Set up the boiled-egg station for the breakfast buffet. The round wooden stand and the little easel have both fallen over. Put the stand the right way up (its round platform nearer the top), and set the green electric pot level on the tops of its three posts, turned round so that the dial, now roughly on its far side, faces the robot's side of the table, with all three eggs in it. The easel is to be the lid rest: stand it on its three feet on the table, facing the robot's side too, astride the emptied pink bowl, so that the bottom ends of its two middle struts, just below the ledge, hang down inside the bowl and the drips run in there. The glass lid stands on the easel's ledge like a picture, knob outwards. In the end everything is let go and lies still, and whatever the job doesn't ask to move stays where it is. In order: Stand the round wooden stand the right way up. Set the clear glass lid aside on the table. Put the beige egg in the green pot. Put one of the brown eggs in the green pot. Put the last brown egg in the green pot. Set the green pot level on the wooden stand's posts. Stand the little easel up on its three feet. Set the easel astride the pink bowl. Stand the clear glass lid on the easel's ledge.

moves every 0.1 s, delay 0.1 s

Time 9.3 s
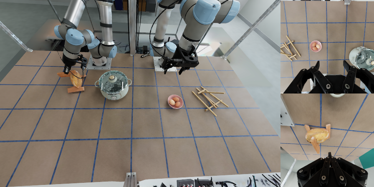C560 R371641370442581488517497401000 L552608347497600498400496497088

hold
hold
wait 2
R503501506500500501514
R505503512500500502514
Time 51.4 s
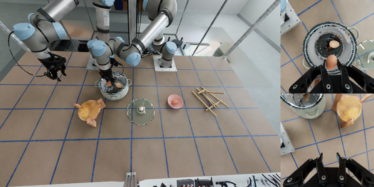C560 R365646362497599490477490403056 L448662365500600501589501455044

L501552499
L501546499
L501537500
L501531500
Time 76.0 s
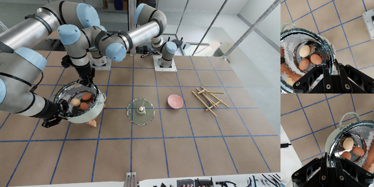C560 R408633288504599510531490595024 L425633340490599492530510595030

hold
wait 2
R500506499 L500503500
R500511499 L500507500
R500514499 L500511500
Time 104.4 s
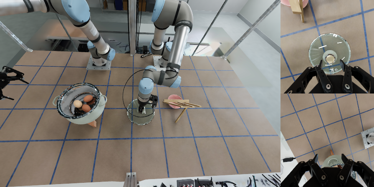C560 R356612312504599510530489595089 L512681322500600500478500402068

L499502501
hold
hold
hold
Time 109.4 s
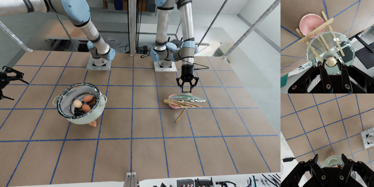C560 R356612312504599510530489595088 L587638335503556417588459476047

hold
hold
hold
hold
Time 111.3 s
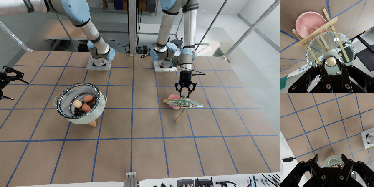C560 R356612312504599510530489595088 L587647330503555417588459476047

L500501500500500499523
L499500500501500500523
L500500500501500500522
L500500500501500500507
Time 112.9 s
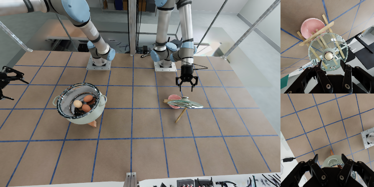C560 R356612312504599510530489595088 L589639338503556417587458475070

L548451514500500501514
L548452511500500500514
L540460508499500500514
L533468506499500500511
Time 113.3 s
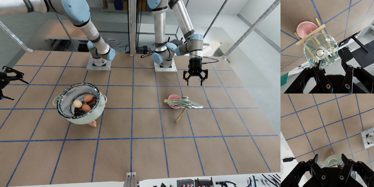C560 R356612312504599510530489595088 L600628342503556417588459475079

L522479504499500500507
L513487502
L507493501
L504497501
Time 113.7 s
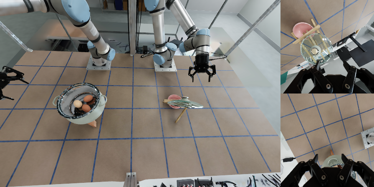C560 R356612312504599510530489595088 L606622343503556417588458475088

L502499500
hold
hold
hold
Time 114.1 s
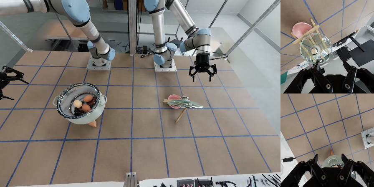C560 R356612312504599510530489595088 L606621343503555417588458476088

hold
hold
hold
hold
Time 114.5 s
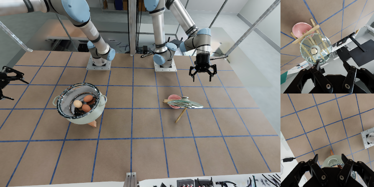C560 R356612312504599510530489595088 L607621343503555417588458476088

hold
hold
hold
hold
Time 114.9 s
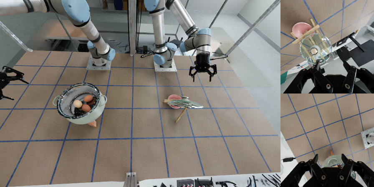C560 R356612312504599510530489595088 L607621343503555417588458476088

hold
hold
hold
hold
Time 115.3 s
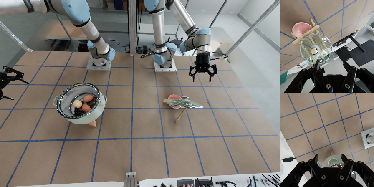C560 R356612312504599510530489595088 L606621343503555417588458476088

done
